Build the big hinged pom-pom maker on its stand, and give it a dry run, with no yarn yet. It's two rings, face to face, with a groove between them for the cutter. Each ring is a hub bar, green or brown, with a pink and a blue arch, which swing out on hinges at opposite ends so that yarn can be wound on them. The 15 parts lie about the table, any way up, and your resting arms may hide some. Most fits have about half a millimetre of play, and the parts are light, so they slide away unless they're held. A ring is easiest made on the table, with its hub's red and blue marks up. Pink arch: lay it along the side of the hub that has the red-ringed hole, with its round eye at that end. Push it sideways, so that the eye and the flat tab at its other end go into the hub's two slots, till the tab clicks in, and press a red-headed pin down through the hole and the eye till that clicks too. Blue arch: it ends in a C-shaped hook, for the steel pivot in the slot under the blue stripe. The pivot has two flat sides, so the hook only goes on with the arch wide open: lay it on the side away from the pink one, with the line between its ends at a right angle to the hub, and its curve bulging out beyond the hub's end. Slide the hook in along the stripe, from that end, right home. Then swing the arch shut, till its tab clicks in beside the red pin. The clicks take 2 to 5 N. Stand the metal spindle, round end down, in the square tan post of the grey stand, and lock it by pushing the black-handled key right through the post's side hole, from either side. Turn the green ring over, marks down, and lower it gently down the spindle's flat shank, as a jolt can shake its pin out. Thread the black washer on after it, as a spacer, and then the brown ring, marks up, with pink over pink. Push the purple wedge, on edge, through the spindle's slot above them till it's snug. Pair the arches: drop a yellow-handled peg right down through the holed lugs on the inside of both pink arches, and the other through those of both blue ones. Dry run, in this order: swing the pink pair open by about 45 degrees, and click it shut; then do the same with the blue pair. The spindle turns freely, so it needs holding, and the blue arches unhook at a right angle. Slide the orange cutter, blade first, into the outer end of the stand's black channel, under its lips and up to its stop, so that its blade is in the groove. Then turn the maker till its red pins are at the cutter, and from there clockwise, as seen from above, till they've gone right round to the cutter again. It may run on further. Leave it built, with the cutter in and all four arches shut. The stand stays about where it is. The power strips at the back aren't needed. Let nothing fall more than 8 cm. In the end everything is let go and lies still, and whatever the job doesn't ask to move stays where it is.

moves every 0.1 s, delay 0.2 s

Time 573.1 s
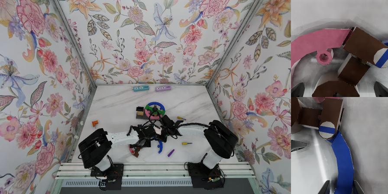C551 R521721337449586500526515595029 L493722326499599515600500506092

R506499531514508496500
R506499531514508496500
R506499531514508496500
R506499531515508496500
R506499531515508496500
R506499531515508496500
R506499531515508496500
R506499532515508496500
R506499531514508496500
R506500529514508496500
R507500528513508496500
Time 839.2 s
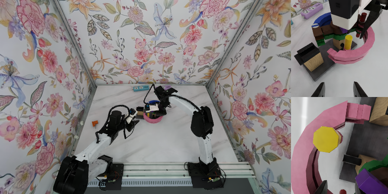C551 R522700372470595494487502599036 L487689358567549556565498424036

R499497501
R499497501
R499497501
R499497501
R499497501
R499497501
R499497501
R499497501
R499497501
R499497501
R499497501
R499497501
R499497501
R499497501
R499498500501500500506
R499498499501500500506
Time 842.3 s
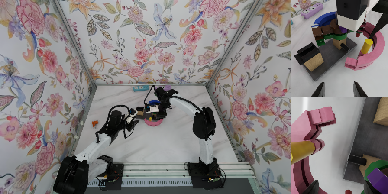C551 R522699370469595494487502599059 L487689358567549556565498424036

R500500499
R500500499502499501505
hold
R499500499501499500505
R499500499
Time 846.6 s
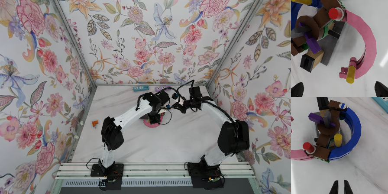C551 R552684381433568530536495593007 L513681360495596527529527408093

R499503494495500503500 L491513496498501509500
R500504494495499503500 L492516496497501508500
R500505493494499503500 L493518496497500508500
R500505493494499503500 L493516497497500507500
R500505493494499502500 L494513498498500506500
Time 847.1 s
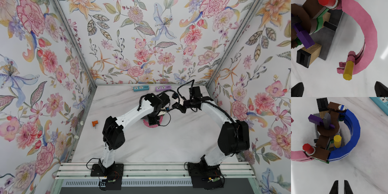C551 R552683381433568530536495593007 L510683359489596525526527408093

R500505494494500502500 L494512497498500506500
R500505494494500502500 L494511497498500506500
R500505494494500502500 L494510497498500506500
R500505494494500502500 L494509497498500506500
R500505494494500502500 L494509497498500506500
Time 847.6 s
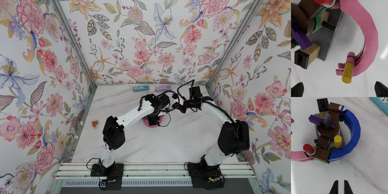C551 R551683381433568530536495593007 L510685359488596525526527407093

R500505494495499502500 L494509497498500506500
R500505495496499502500 L494509497498500506500
R501504497497500501500 L494509497498500506500
R500504497 L494508497498500506500
R500505498 L494506496498500505500
R501505498 L495503497499500503500
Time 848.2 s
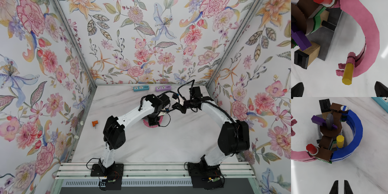C551 R551683380432567528536498593007 L510686359486596525526528407093

R501505498 L496501497
R500505497 L497501498
R500505498 L497500498
R501505498 L498499498
R501505498 L498499498
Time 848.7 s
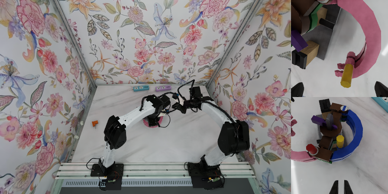C551 R551683380432567528536498593007 L510687359484596524525528407093

R501505498 L498499498
R501505498 L498499498
R501505498 L498499498
R500505498 L498499498
R500504498 L498499498
R500503499 L498499498
R500503499 L498499498
R500503499 L498499499
R500503499 L498499499
R500502500
R500502500
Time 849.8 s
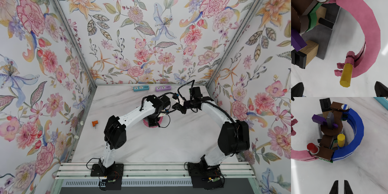C551 R552684379431567527536499593007 L509687359483596524524527407093

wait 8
R494503503500497503532
R488504506501495506532
R480504511503492510518
R474501514506490514500
R478497512507491511500
R477494512508491511500
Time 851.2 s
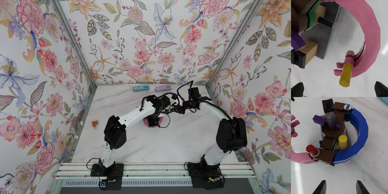C551 R549687380427564523533504594039 L509687359483596524524527407093

R477493510508492511500
R476494510508491511500
R481494508507493509500
R483495507506495506500
R485494506505497504500
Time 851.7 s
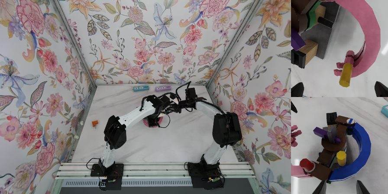C551 R543689384418553519525504597039 L509687359483596524524527407093

R485496505504497504500
R486498505503498503500
R487499504503498502500
R486499504503499502500
R488498503
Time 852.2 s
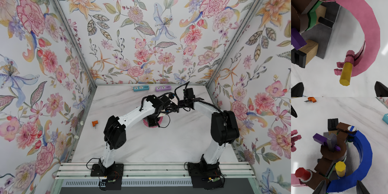C551 R539689385415549518521502598039 L509687359483596524525527407093

R491499503
R495500502
R495501501
R496501500
R496501500
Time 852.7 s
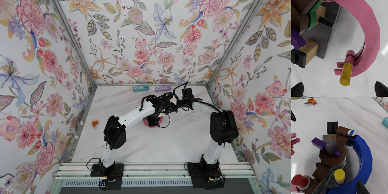C551 R537688386414548518521500598039 L509687359483596524525527407093

R496501500
R496500501
R496500501
R496501500
R496500500
R496500500
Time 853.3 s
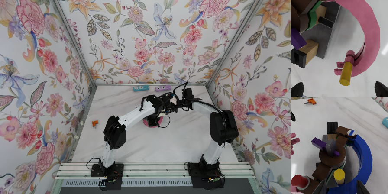C551 R537689386414547518521500598039 L509687359483596524525527407093

R496500500
R496500500
R496500500
R497500500
hold
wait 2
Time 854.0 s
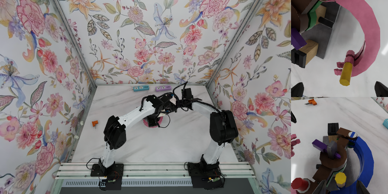C551 R536688386414547518520500598039 L509687359483596524525527407093

R498503501499500499488
R496504501499500499488
R494504501500500499493
R492502503
R493502504
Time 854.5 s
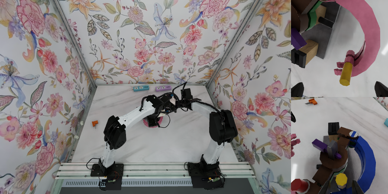C551 R535689386414547517520501598028 L509687359483596524525527407093

R493504504
R494504505
R497503504
R499502504
R502501504
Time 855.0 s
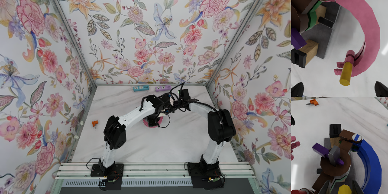C551 R531690386413547516518501598028 L509687359483596524525527407093

R502501504
R502501503
R502501503
R502502503
R502501503
R502501503
R502502503
R502501503
R502502503
R502502503
R502502503
R502502503
R502502503
R502501502
R501500502
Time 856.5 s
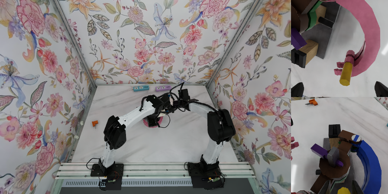C551 R531691386413547517519500598028 L509687359483596524525527407093

hold
hold
hold
R500499501500500500489
R500499501500500500489
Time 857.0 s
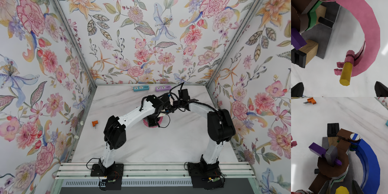C551 R531691387414548518520500598028 L509687359483596524525527407093

R500499500500500500494
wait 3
R500499501
R500499502
R500499503
R500498505
R499498506
R499496507
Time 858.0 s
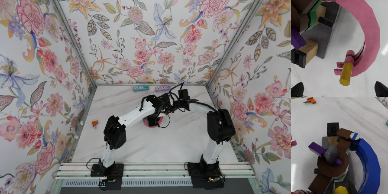C551 R531692387414548517520500598017 L509687359483596524525527407093

R499494507
R499493507
R499494507
R499494507
R499495507
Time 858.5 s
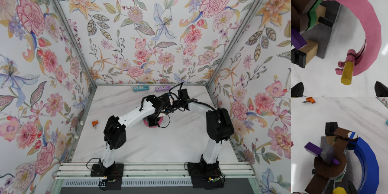C551 R531692388414548517520500598017 L509687359483596524525527407093

R499495506
R499495505
R500495504
R500495503
R500495503
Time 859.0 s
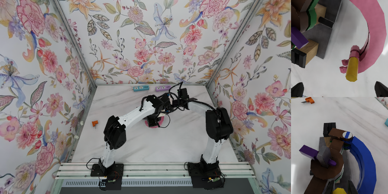C551 R531692389414548517520500598017 L509687359483596524525527407093

R500495503
R500494503
R500495503
R500495503
R500494503
R500494503
R500495503
R500495503
R500495503
R500494503
R500494503
R500495503
R500496503
R500496502
R500496503
R500497502
R500497502
R500497502
R500497502
R500497502
R500497502
R500497502
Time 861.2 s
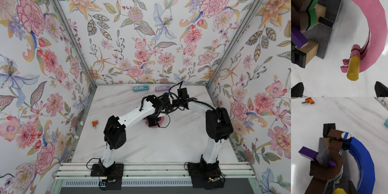C551 R531692390414548518520500598017 L509687359483596524525527407093

hold
hold
hold
hold
hold
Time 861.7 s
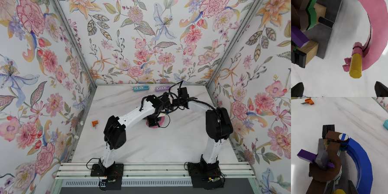C551 R530691390414548518520500598017 L509687359483596524525527407093

L502501499
L503502498500498500500
L504503497500497500500
L505504496500496500500
L505504497500497500500
L504504498
L502504499
L502504500
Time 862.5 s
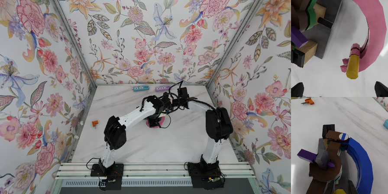C551 R530691390414548518520500598017 L510687358483596524528528408093

L502504500
L502504500
L502504500
L502504500
L502504500
L502504500
L501503500
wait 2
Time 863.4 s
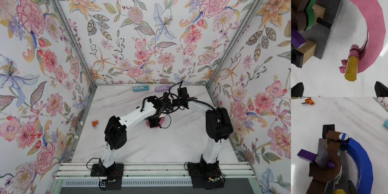C551 R530691390414548518520500598017 L510688357483596523528528408093

hold
L500503501
L500506501
L500511501
L500514500
L500512501
L502510502
L502509502
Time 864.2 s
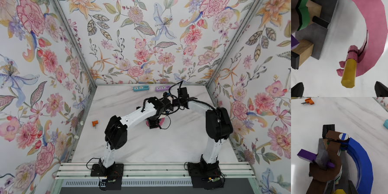C551 R530691390414548518520500598017 L510691357481596522528527408093

L502510502
L501508501
L501508501
L501508501
L501506501
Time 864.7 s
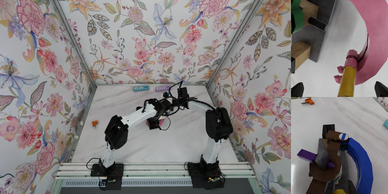C551 R530691390414548518520500598017 L510694357481596522528527408093

L502502502
L502500502
hold
hold
L499500503501503499500
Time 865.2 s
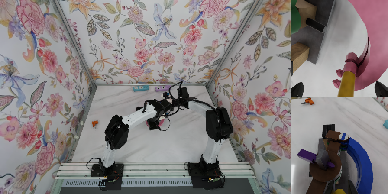C551 R530691390414548518520500598017 L510696357481596522528527408093

L498500506500505500500
L495500509500509500500
L493498512500513500500
L491497514500515499500
L490495516501516499500
L493492516501517498500
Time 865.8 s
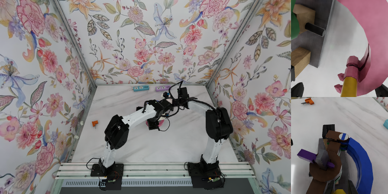C551 R530691390414548518520500598017 L510697358482596523522527406093

L496489516502518497500
L497488516501518496500
L497489517501518496500
L497489517501518496500
L498490516501519496500
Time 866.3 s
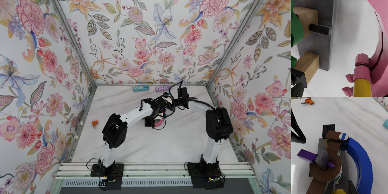C551 R530691390414548518520500598017 L506699364485595526503526404093

L500490515501519496500
L501489515501518496500
L502489511501514495500
L502489510501513495500
L503489510501512495500
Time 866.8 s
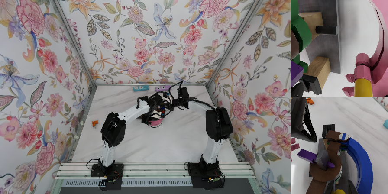C551 R530691390414548518520500598017 L505699370489596527485525404093

L503489511501512495500
L502489510501510495500
L503489510502510495500
L504489511502510495500
L505489509502509495500
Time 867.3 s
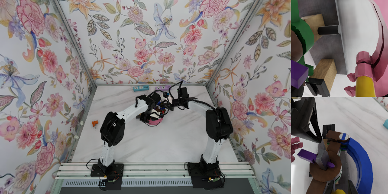C551 R530691390414548518520500598017 L504699372493596527474525407094

L505490508501506495500
L505490506501504495500
L505490505501503495500
L504490505501502495500
L504490506501502495500
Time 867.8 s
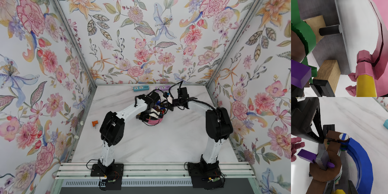C551 R530691390414548518520500598017 L504699373495596528468525408094

L504490506501502495500
L504490506501502495500
L504490506501502495500
L504490505501502495500
L504491504502501496500
L504492503501501497500
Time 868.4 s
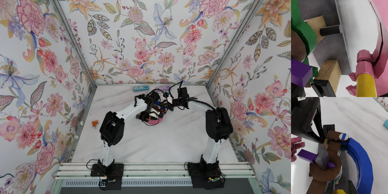C551 R530691390414548518520500598017 L504698374496596527468525409094

L504492503501501497500
L504492503501501497500
L503493502501501497500
L503494502501501497500
L503494502
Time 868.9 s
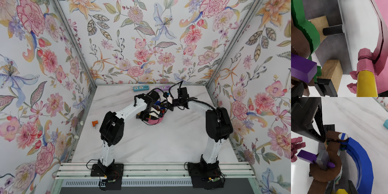C551 R530691390414548518520500598017 L505698374497596528468526409094

L502494502
L502494502
L502494502
L502494502
L502494502
L502495502
L502494502
L501494502
L501495501
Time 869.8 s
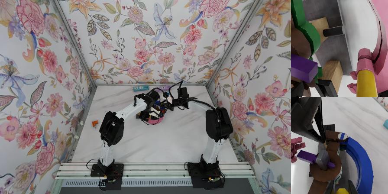C551 R530691390414548518520500598017 L505697374498596528467525409094

L501495501
L501495501
L501495501
L501495501
L501495501
L500495501
L500496500
L500496500
L500496500
L500497500
L500498500
L500497500
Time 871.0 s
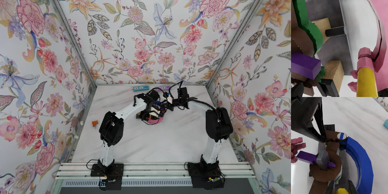C551 R530691390414548518520500598017 L505697375499596528468526409094

L500498500
L500498500
L500498500
L500498500
L500497500
L500498503500503500500
L501498506500506500500
L501498511500510500500
L502501513500513500500
L503504514499515501500
L504509514499516502500
L506512514498517502500
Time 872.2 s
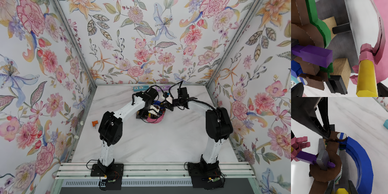C551 R530691390414548518520500598017 L505693378503595530461529413094

L505517512497517503500
L504519508496513503500
L504518506496512503500
L505517506496511503500
L505517507496511503500
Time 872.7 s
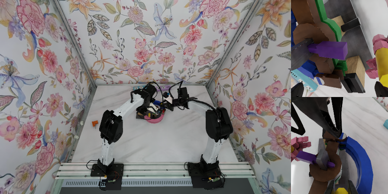C551 R530691390414548518520500598017 L506692383509595531446531422094

L503518504495508503500
L502519503495508504500
L502520502494509504500
L501519501494507504500
L500520499494505504500
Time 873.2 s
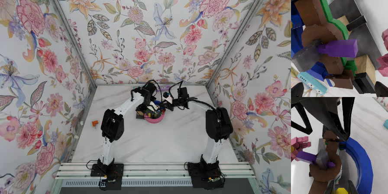C551 R530691390414548518520500598017 L508691387512594532439532428094

L498521496494503504500
L499520495494502503500
L499520495494501503500
L498520496494500503500
L498520496494500503500
